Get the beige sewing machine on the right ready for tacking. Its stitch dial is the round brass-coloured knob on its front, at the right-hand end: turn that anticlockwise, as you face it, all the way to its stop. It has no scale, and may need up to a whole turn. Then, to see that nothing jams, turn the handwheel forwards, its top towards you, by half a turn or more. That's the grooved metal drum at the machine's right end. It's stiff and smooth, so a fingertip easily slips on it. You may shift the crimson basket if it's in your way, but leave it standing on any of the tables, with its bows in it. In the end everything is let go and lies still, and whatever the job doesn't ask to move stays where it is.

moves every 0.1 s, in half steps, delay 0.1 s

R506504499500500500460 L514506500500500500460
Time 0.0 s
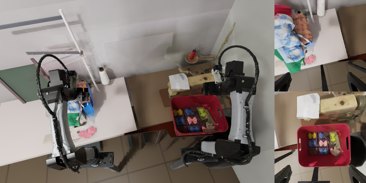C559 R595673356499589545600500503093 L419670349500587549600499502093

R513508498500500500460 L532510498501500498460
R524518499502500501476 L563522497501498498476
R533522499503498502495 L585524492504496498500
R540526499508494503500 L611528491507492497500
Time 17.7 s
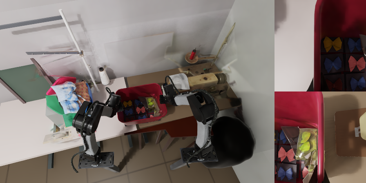C559 R540756388476584549597519516004 L457758374505584554597483517004

R509506496499502494496
R511506497
R511506497
R509506496
R507506497
R507506497
R507506497
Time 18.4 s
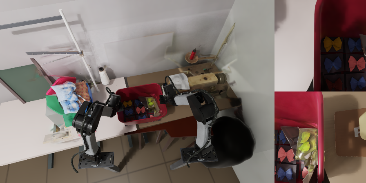C559 R540756388476584549597518516004 L457758374505584554597483517004

R507506497
R507506497
R503502499499500497536 L500500500500500500536
R500500500500500500537 L500500500500500500536
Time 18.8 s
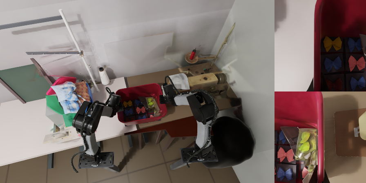C559 R541756388479584550598514517015 L456758373505585553597483517015

R495484492497502508540 L499486497503500499534
R481460486496502521529 L500472496506500499511
R480432471498502527521 L499450483506500499505
R483402463500502531507 L497434470506502499500
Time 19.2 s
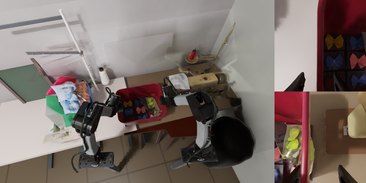C559 R546758387488586549598504517063 L456757372505585552597484518049

R495372462502508534500 L493422451503502499540
R506364459504514540500 L491418438500502500540
R546384456505528545500 L485416432497502501524
R576406453503538551500 L480418429
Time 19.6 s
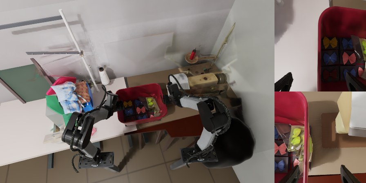C559 R554740381489583554599505513067 L454739367506582557596481518090

R599436465506548563500 L481434432493504503500
R603452481512550568500 L481446436491504504500
R597466499519550575500 L484464450491504504500
R591466516529546579500 L487468464493504503500
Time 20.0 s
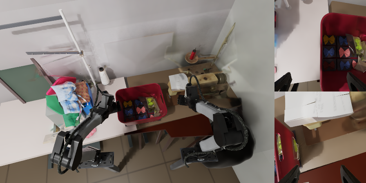C559 R581737374498582558597516482067 L451728357505583555596482519092

R586464536539542585500 L493476481
R587462549546540585500 L498480492
R585468560551536588500 L502486501
R583476563553532589500 L506488506503506499500
